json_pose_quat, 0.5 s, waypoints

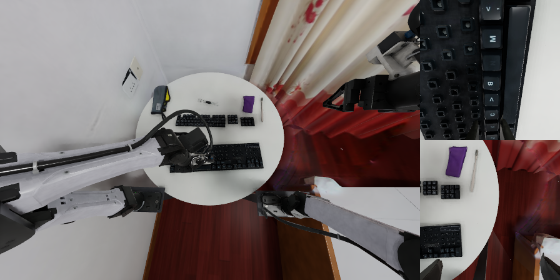R 273 -352 315, 46 2 -89, 2 -100 -1, 92. L 160 103 45, 3 -2 -100, -100 -7 -3, 18. Camera 54 -3 573, 38 2 -92, 3 -100 -1
{"right": {"position": [0.273, -0.352, 0.315], "rotation": [0.006, -0.972, -0.010, -0.236], "gripper": 0.092}, "left": {"position": [0.160, 0.103, 0.045], "rotation": [0.003, -0.730, 0.684, -0.018], "gripper": 0.018}}

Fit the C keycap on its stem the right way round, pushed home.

{"right": {"position": [0.273, -0.352, 0.316]}, "left": {"position": [0.164, 0.081, 0.050], "rotation": [-0.006, -0.733, 0.680, -0.029], "gripper": 0.029}}
